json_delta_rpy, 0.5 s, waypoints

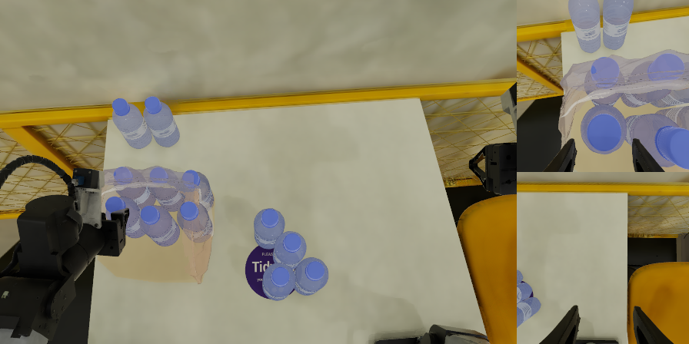R 272 -353 307, 46 0 -89, 0 -100 0, 51. L 287 267 160, 68 -10 -73, -15 -99 0, 53. Camera 68 14 821, 39 -3 -92, -7 -100 0

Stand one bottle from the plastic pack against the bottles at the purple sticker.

{"right": {"rotation": {"roll": -0.1, "pitch": -0.1, "yaw": -0.1}, "grip": 0.56}, "left": {"position": {"x": 17.0, "y": -3.1, "z": -10.5}, "rotation": {"roll": -0.4, "pitch": -1.2, "yaw": 0.0}}}
